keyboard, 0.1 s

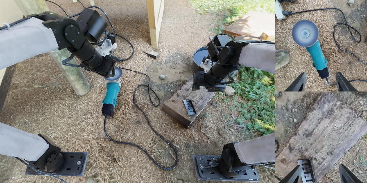R 278 466 370, -2 97 23, 99 4 -10, 68. L -130 372 387, 20 91 36, 89 -1 -46, 56. Camera 600, -1 79 61, 100 2 0

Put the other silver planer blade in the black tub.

R> a4 s6 q1 L> a7 r5 s4
